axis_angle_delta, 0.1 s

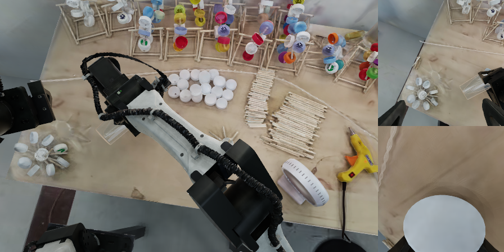R 333 189 38, 23 24 -94, -58 -74 -33, 62. L 252 332 247, 55 23 -80, 38 -92 0, 94. Camera 105 4 700, 31 4 -95, 14 -99 0

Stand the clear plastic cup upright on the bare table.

right position: 2.5 1.8 6.5; rotation: 0.46 -0.61 0.65 17.6; gripper: 5.0
left position: 0.2 0.4 0.5; rotation: -0.12 -0.50 0.86 4.1
